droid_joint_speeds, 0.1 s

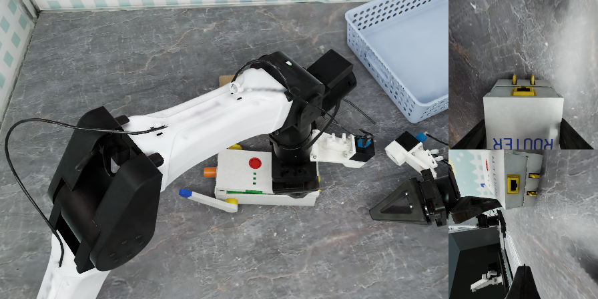R joints -4 116 54 -60 -65 -36, 237 -169 57, -16 92 -36, 9 -35 -93, 0. L joints -48 130 109 -64 5 44, 303 -41 62, -1 -12 -99, -100 0 1, 72. Camera -1 5 713, 47 11 -88, 6 -99 -9

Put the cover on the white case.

[0.00, 0.00, 0.00, 0.00, 0.00, 0.00, 1.00, 0.04, -0.05, -0.10, 0.05, 0.00, 0.04, 0.33]
